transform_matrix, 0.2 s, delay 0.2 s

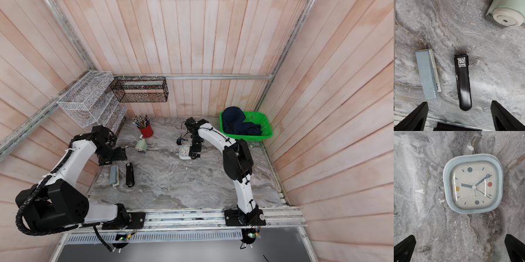R 355 -50 96, 0 18 -98, 100 -8 -2, 106. L 270 373 147, 13 3 -99, 26 -97 0, 75. Camera -46 -59 799, 62 -1 -78, -2 -100 0
right matrix: 0.080 0.997 -0.003 0.355 0.981 -0.078 0.178 -0.050 0.177 -0.017 -0.984 0.096; gripper: 0.106
left matrix: 0.957 0.260 0.126 0.270 0.258 -0.966 0.029 0.373 0.130 0.005 -0.992 0.147; gripper: 0.075

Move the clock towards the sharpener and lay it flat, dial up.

right matrix: 0.184 0.981 0.061 0.339 0.937 -0.194 0.290 -0.077 0.296 0.004 -0.955 0.111; gripper: 0.108
left matrix: 0.957 0.260 0.127 0.270 0.258 -0.966 0.029 0.373 0.130 0.005 -0.991 0.147
